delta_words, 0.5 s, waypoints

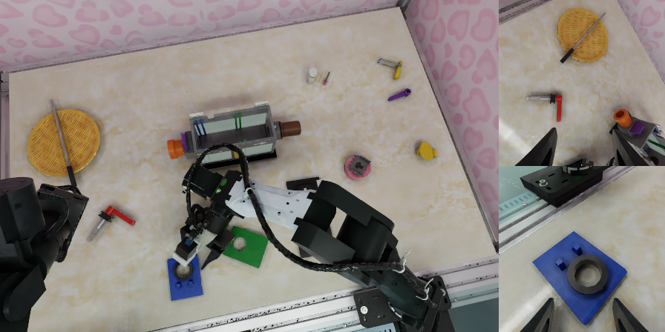R -120 751 2, -48 51 -71, -82 4 58, 56. L -312 544 90, -24 80 55, 45 -41 80, 52. Camera 767, 0 96 28, 100 0 0

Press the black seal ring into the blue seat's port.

R up 27 away 8 ccw 1 tipleft 3 open 1 L right 0 tipaway 0 close 1
